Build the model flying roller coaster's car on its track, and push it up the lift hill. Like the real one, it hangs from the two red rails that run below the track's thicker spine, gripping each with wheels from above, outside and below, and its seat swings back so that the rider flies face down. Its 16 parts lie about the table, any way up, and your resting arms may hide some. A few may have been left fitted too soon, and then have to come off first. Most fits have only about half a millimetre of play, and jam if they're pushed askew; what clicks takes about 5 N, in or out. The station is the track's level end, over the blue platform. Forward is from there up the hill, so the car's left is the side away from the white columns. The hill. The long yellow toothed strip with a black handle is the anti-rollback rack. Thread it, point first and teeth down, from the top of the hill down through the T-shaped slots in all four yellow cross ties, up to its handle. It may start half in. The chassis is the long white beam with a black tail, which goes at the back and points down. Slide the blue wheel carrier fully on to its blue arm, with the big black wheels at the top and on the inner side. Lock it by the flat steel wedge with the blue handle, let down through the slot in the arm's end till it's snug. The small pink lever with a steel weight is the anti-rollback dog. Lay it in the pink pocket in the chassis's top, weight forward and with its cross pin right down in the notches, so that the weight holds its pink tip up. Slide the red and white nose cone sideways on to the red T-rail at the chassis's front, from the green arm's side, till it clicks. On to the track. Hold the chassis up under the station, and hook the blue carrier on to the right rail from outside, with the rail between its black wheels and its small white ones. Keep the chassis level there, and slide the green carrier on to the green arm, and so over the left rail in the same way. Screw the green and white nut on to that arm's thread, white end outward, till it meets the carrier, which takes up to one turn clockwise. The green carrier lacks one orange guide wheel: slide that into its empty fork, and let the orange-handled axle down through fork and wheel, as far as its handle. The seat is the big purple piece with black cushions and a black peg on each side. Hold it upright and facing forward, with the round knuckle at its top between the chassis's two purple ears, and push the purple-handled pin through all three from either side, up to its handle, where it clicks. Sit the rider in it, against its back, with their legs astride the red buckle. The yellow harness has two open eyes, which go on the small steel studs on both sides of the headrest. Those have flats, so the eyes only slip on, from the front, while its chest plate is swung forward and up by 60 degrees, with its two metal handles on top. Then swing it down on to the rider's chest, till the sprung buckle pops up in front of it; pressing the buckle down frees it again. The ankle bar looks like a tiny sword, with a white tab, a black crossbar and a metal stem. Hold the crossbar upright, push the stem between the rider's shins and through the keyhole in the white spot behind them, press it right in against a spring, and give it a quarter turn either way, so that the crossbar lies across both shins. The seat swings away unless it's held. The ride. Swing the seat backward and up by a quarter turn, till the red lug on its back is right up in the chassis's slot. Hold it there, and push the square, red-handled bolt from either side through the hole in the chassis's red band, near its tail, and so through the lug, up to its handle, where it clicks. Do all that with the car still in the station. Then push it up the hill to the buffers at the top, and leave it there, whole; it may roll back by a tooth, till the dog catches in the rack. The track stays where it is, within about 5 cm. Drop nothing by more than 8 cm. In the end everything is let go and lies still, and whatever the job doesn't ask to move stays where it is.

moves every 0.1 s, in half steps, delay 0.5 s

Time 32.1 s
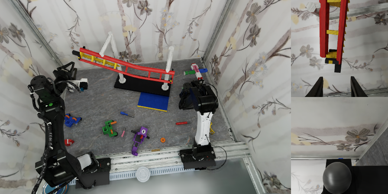C560 R590713397576503565499600496020 L411642372533503594484599502042

R457478460500480500490 L549516466497504490505
R456482454498478498490 L551526468495504488505
R445488435492474497490 L566542462491506485500
R458494456494480497490 L547528472495504490500
R455494460492480497490 L544524476495502492500
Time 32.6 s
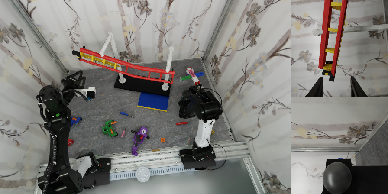C560 R583709385568503573500600495020 L421647362538504592491600500042

R452500456486476495490 L550530476495500490500
R441500439482472494490 L567542470493504489500
R456504458486478495490 L544530478495500492500
R455510462482478494490 L538524481495496492500
R449522461477476492490 L546530484495496492500
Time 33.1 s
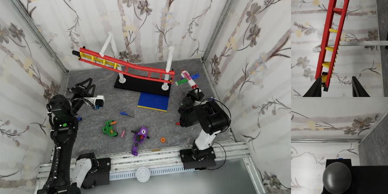C560 R576703376559501581500600498020 L431651356542504591497600497046

R436518446477470492490 L564542476493500491500
R453518462481478492490 L542528484497498494500
R458528470477480490490 L535522489499494492500
R454534474473480488490 L541522490499492492500
R441526467475474490490 L564530482499496490500
